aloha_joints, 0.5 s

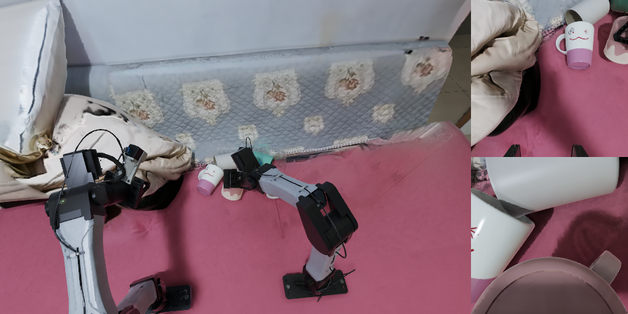R joints 30 101 64 -20 -3 32, 374 -26 113, 45 33 -83, 6 -94 -33, 83. L joints 13 65 84 -75 23 35, 258 240 346, 59 -27 -76, -48 -88 -5, 35. Camera -103 -8 952, 57 -3 -82, -9 -100 -3
[0.222, 1.137, 1.459, -1.301, 0.405, 0.613, 0.38, 0.522, 1.758, 1.123, -0.349, -0.056, 0.554, 0.90]

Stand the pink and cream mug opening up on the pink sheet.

[0.248, 0.976, 1.278, -1.185, 0.683, 0.942, 0.37, 0.488, 1.735, 1.246, -0.548, -0.377, 0.841, 0.46]
